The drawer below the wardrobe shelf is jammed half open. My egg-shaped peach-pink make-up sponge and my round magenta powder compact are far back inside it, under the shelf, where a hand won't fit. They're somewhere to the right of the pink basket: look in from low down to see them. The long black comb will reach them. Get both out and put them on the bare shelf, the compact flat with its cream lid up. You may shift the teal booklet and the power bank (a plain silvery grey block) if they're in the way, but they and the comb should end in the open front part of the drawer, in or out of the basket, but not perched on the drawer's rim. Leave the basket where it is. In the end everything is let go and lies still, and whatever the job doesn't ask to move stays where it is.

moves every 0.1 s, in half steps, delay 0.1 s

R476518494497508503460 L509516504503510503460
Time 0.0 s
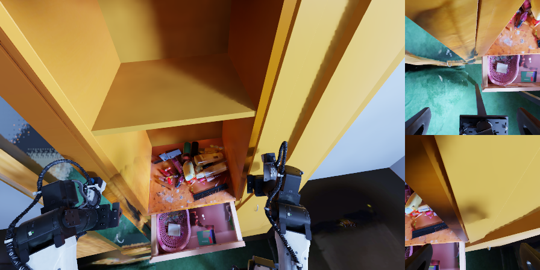C544 R547644344493556582600502508094 L413647306495588547599500510094

R454534486494518504460 L517530510506518507460
R437546479491526505477 L525542513511526509460
R470522484498528504500 L518522513513522510460
R486518487500540504500 L517516516518524513463
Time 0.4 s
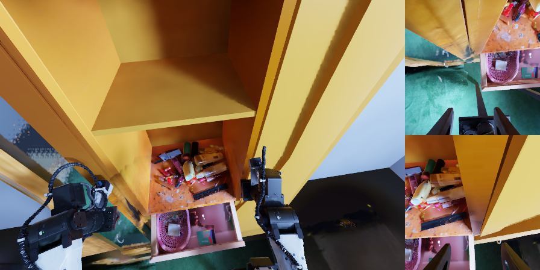C544 R534652341491562578600503509053 L416654306498589546600501502024

R484526486498546504500 L521520522520528513483
R459538479496542505500 L528534521518534514500
R482528486498540504500 L520520520517528512500
R494534489497546503500 L518516523518526513500
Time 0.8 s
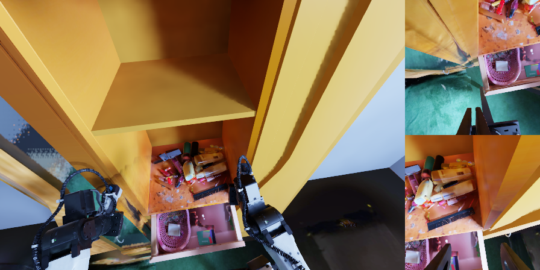C544 R525656339498564577600505498053 L419660307500586551599506490005

R486540487495546502500 L522520525518528513500
R462548481492544503500 L529532524518534513500
R481536485495538502500 L520518520517526510500
R485530485498542504500 L521516522519526511500
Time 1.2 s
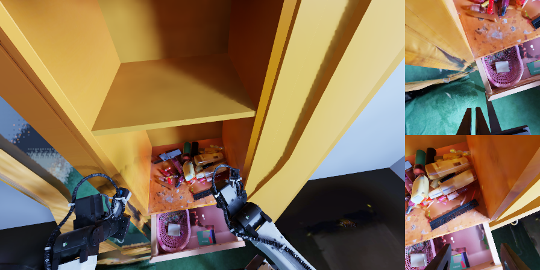C544 R517665336508569572599505484053 L422666309503584554597511478005

R479524484500542504500 L526518525519530511500
R459532479497540503500 L533530524519536511500
R473516486501534503500 L523518521518528508500
R477514492503538503500 L524518524520530509500
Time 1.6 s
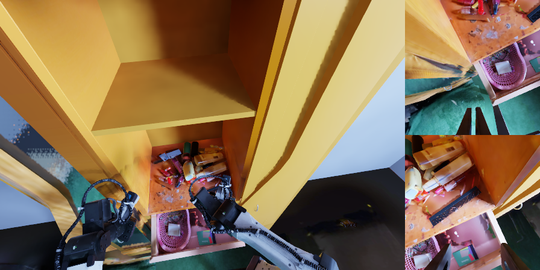C544 R509673334517573566595505470053 L425672311505582556593516467005

R474518495502540505500 L532520527522534510500
R462526496498538504500 L539528526522538510500
R461538504495540502500 L542532528522540510500
R462538512495542502500 L542534529526542510500
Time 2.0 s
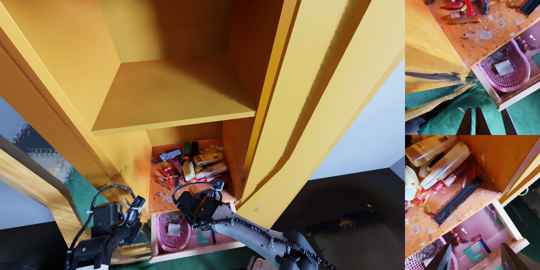C544 R502679333525576561588508454053 L428679313510580559586523455005

R470532513495538502500 L538526528525538509500
R472538518492538503500 L539526530526540510500
R475542526488538503500 L544524535528544510500
R482538527487534501500 L542522529525540509500
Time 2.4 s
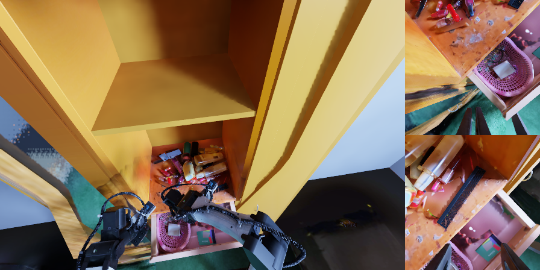C544 R494687338531579553578510439053 L433688315516577561576530442005

R487544534485536500500 L542522529525540509500
R491546535483538499500 L543522532527542508500
R492542534483534499500 L542524529525540507500
R492548534481534498500 L542528528525542509500
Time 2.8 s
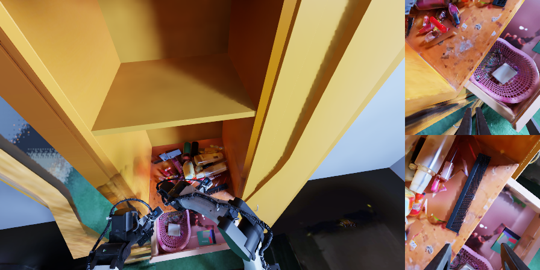C544 R488695346535583543566510426053 L437696317522574563564538433005

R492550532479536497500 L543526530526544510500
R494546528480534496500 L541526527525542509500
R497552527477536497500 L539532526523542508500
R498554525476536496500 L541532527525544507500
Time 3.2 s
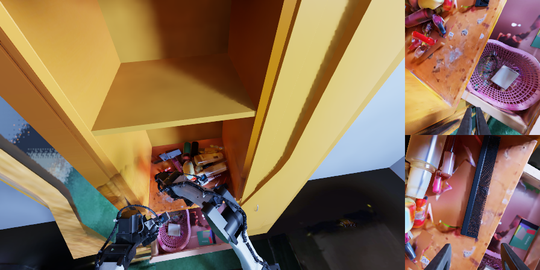C544 R483703354537587532553509416053 L441703320528572563550545426005

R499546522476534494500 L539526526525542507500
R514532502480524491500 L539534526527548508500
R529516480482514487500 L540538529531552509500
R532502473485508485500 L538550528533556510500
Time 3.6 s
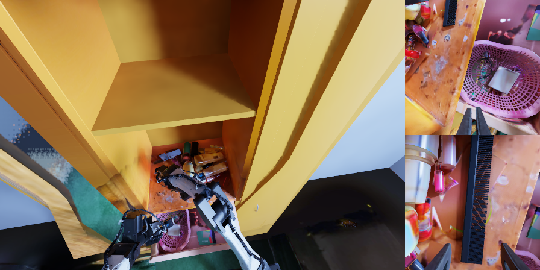C544 R479709359537590523542507409053 L444713321536572560532550420005

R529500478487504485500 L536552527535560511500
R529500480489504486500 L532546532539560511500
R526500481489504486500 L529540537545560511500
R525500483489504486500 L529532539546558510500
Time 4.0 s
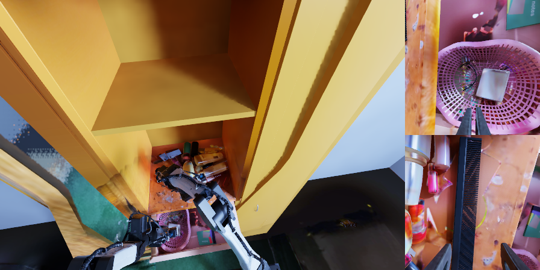C544 R479709359537590522541506409053 L447729321546573550508553416005

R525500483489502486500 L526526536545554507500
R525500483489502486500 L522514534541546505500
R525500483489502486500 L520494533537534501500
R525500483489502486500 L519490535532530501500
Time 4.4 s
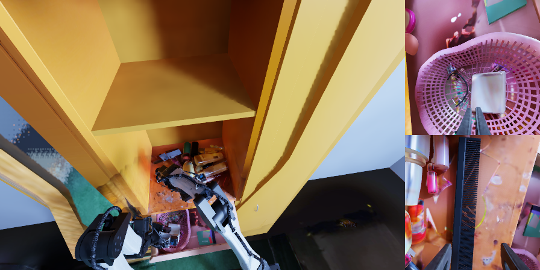C544 R479709359537590522540506409053 L449737322552571547488561422005

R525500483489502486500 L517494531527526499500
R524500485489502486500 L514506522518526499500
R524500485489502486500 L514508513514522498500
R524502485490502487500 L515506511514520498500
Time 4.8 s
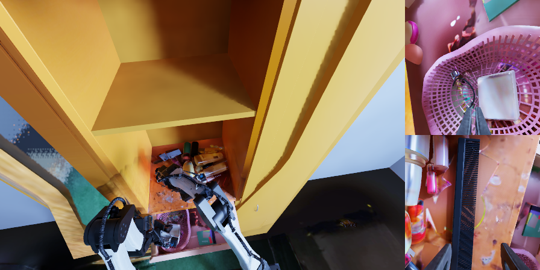C544 R480708358538590522540505409053 L450739326554569548480567428005

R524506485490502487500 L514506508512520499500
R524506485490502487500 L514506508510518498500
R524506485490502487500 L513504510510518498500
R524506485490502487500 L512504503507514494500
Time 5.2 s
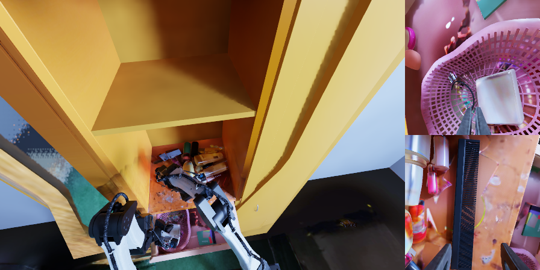C544 R480708358538590521540505409053 L451741327556568547474569432005

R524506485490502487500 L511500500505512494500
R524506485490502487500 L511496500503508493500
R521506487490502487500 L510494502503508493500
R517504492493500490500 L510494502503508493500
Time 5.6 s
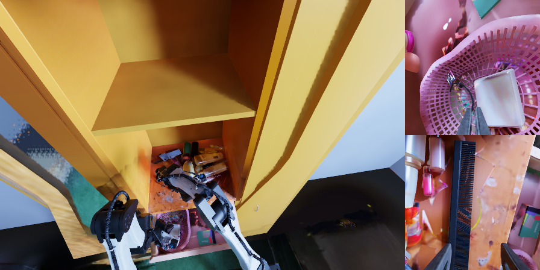C544 R481709357541589518540501408053 L451742327556568547472569433005

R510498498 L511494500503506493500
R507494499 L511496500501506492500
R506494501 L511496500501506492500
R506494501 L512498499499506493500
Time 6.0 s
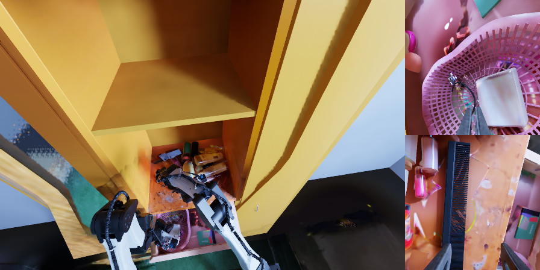C544 R482710356542589517540499408053 L451741327556568547472570434005

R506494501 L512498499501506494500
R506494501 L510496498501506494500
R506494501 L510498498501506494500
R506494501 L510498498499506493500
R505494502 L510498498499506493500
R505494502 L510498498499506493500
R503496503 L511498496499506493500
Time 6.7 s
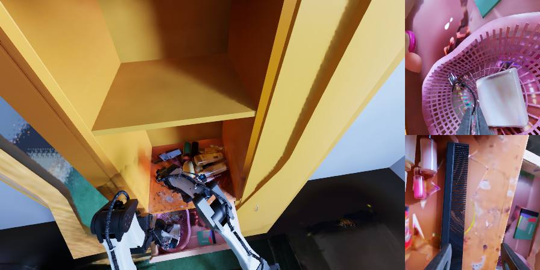C544 R482710356543589517539498408053 L451741327556567548472570434005

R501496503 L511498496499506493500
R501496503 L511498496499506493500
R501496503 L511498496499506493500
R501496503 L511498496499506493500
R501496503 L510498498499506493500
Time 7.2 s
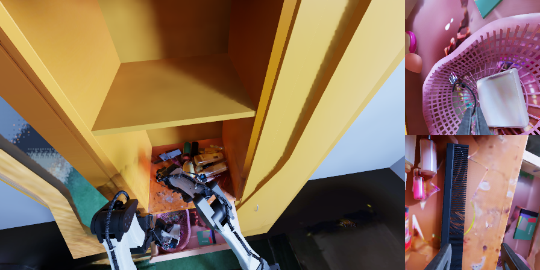C544 R482710356543589516539498408053 L451741328558567547472571435005

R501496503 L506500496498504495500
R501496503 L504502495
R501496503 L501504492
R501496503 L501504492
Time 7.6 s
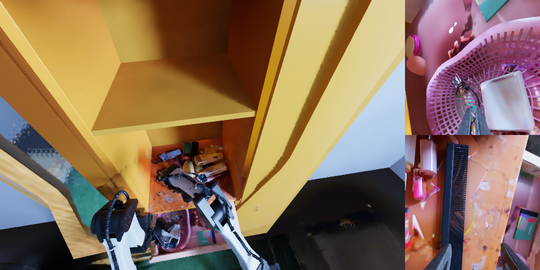C544 R482710356543589517539498408053 L452740328559565547472572436005

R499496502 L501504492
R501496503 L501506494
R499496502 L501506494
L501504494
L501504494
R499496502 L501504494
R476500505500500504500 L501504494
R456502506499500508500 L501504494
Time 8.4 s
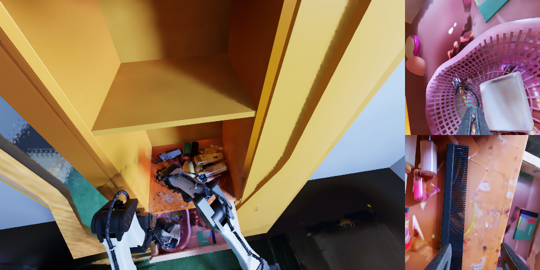C544 R482709357543589517539498408053 L452741328560565547472571436005

R444508508495498511500 L501504494
R459518495492498508500 L501504494
R465522485489500506500 L500504496
R465520480489500506500 L500502496
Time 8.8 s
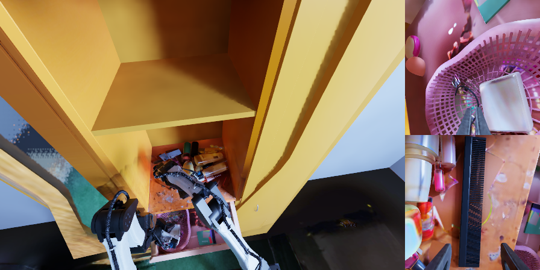C544 R477709360539590518539501408053 L452741328560565546472571436005

R457518483490498507500 L500502496
R461518480490498507500 L500502496
R463518479491498505500 L500502496
R467518481491500505500 L500502496
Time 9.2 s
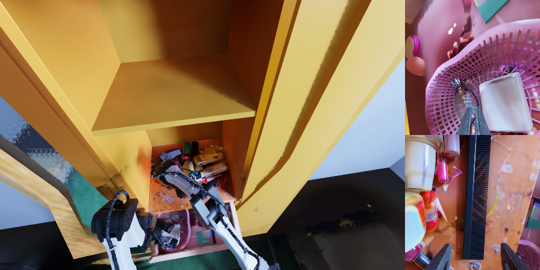C544 R473709361537591517540501408053 L452741328560565547472571436005

R468518484491500505500 L500502496
R469520482490500507500 L500502496
R474518480491500505500 L502502496
R477518477492500503500
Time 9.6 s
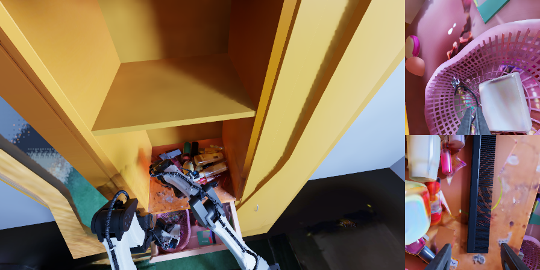C544 R471709362535592516540501408053 L452741327560565546472571435005

R478516479492500503500
R480516480492500503500
R482516481494500504500
R485516480495500502500
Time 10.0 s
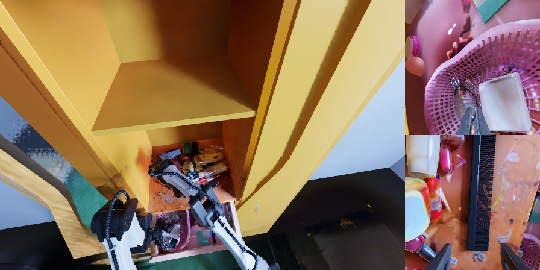C544 R470709361535592516540501408053 L452741327560565546472571435005

R485518480495500502500
R485518480495500502500
R485518480495498502500
R485518480495498502500
R485518480495498502500
R484516482495498502500
R484516482494500504500
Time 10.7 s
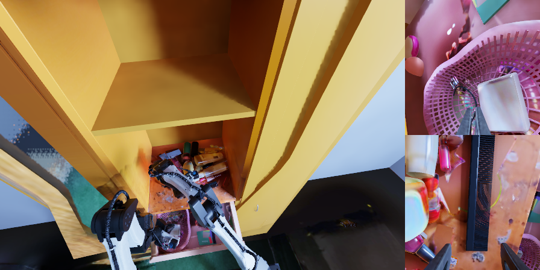C544 R470710361536592515540500408053 L452741327560566546472571435005

R485514485
R488514488
R490512489
R490512489
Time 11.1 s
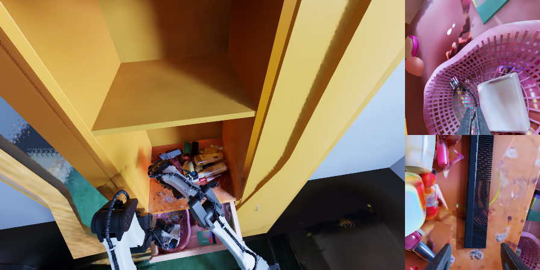C544 R469710360535593515540500408053 L452741327560566546472571435005

R490512489
R491512490
R491512491
R491512491
R490512489
R491512490
R491512491
R491512490
R481536483
R476558476496498505500
R475558478496498505500
R472556485499498508500
R468544499503500512500
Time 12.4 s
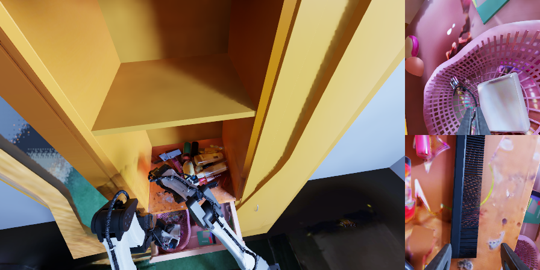C544 R469716357537592512541495409053 L452741327560566546472571435005

R476540500502502510500
R478540499500502509500
R478548499500502509500
R479550497500502509500
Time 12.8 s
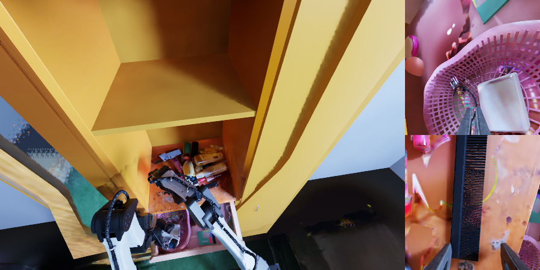C544 R469718357538592513541496409053 L452741327560566546472571435005

R479548497500500511500
R478546499498502510500
R482534505499502508460
R484520511500502509460
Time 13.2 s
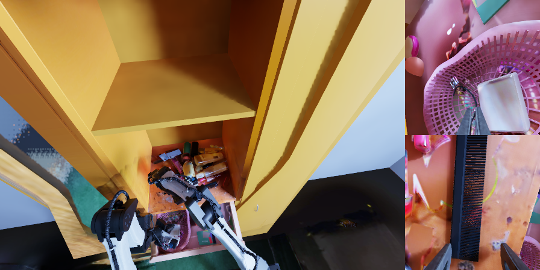C544 R469718358537592515541499409034 L452741327560566546472571435005

R488520503497500507466
R486522502497500507485
R483524503497500507500
R487524505498500505500
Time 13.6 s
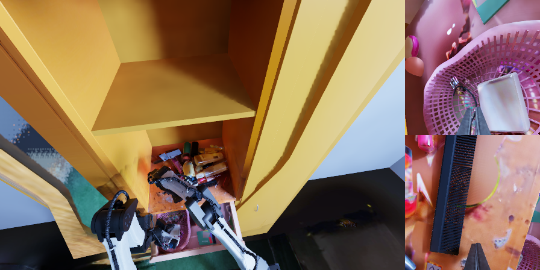C544 R469717357536592515541498409000 L452741327560566546472571435005

R487522505499500506500
R486516507499500506500
R486514507499500506500
R486512507499500506500
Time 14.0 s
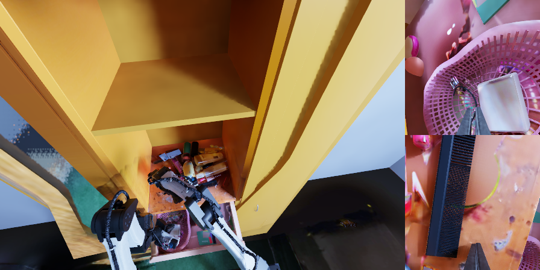C544 R469718357537592514541497409000 L452741327560566546472571435005

R486512507499500506500
R487512505499500506500
R487514505499500506500
R488514503499500506500
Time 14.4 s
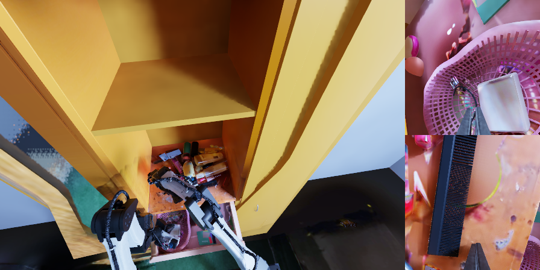C544 R468719357536592514541498409000 L452741327560566546472571435005

R488514503499500506500
R488514503499500506500
R488514503499500506500
R488514503499500506500
R489512504
R492512503
R497510503
R497508501
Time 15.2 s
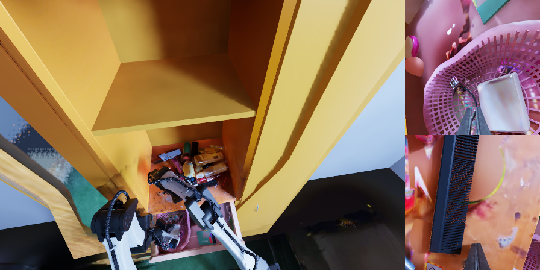C544 R467719357535593514541499409000 L452741327560566546472571435005

R497508501
R497510501
R497510501
R497508501
R497508501
R497510501
R497508501
R497508501
R500492504
R502478510498498499500
R505478528500492500500
R511480540503488499500
R521490536501488494500
R524494535501484492540
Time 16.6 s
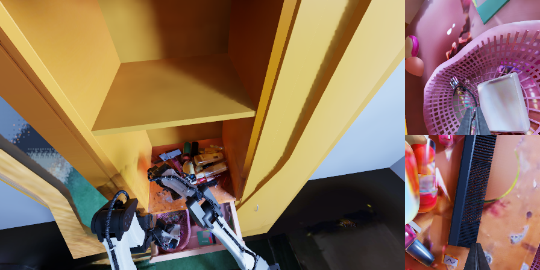C544 R466717362531594517543502410000 L452741327560566546472571435005

R518492534504482491540
R517490531504482491540
R512490527505486494522
R509492524507490494513
